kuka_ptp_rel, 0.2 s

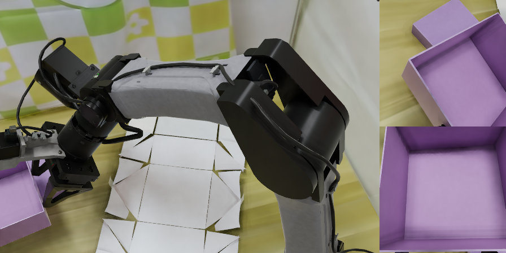R joints 43 106 77 -34 -37 -50, 243 139 107, -16 68 -71, 98 20 -3, 60. L joints 43 70 44 -60 46 59, 217 273 117, 53 -49 -70, -39 -87 31, 0. Camera -125 0 726, 55 -15 -82, -26 -97 0

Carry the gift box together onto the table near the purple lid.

R: PTP_REL {A1 1.57, A2 4.65, A3 6.09, A4 -2.26, A5 -0.45, A6 -1.34}
R: GRIP(60.4)
L: PTP_REL {A1 4.63, A2 2.58, A3 1.35, A4 -0.89, A5 -0.27, A6 3.02}
